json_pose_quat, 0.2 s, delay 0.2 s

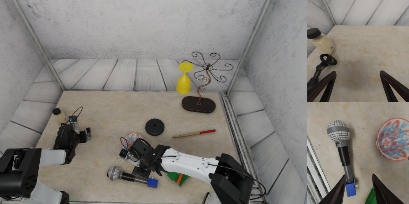R 176 -7 91, 20 36 -91, 94 -34 7, 58. L 382 336 76, 85 14 -50, 13 -99 -5, 96. Camera -131 -80 895, 66 2 -75, 2 -100 -1
{"right": {"position": [0.176, -0.007, 0.091], "rotation": [0.089, -0.797, -0.567, -0.189], "gripper": 0.058}, "left": {"position": [0.382, 0.336, 0.076], "rotation": [0.054, -0.866, -0.045, -0.496], "gripper": 0.096}}

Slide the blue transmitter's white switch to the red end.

{"right": {"position": [0.159, 0.014, 0.090], "rotation": [0.102, -0.773, -0.608, -0.150]}}
